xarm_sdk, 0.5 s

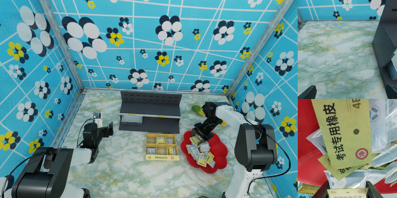R 316 -225 64, -24 36 -90, -81 -59 -2, 46. L 388 304 82, 92 2 -40, 3 -100 1, 93. Camera -51 45 797, 67 0 -74, 3 -100 3
right.set_servo_cartesian([315.7, -224.7, 63.9, -178.9, 25.3, -53.6])
right.set_gripper_position(425)
left.set_servo_cartesian([388.4, 304.0, 82.2, 178.4, -66.3, 2.9])
left.set_gripper_position(850)

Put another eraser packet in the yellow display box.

right.set_servo_cartesian([316.2, -173.6, 99.5, -173.3, 20.8, -11.6])
right.set_gripper_position(390)
left.set_servo_cartesian([388.6, 303.7, 82.4, 178.4, -66.4, 2.9])
